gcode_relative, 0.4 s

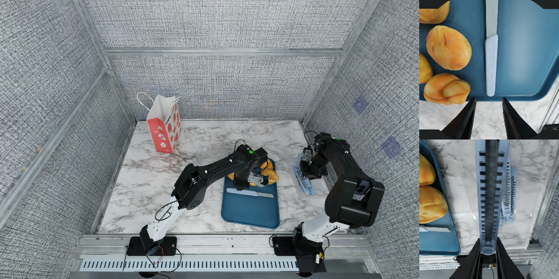R 266 -390 110, -1 -1 -100, -12 -99 1, 24. L 244 -79 78, 0 1 -100, -99 14 0, 46. Camera -133 60 876, 63 0 -77, 0 -100 0

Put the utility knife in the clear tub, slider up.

T1 G91 G1 X16.2 Y-8.5 Z-10.1 A-0.8 B-1.0 C0.1 S0.0
T2 G91 G1 X1.6 Y-4.9 Z-11.6 A-1.3 B-0.7 C0.0 S45.7
